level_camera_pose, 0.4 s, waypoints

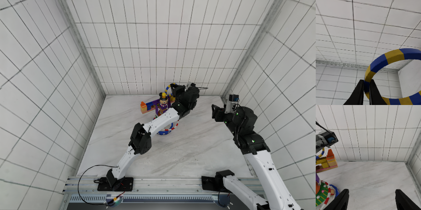R 331 524 437, -5 26 96, 100 5 4, 64. L 91 521 600, -48 0 88, 11 99 5, 7. Camera 893, 0 76 65, 100 0 0
R583631359495526596600505504064 L523630400452500588511599505007

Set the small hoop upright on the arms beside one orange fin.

L522631400452500588512599506000
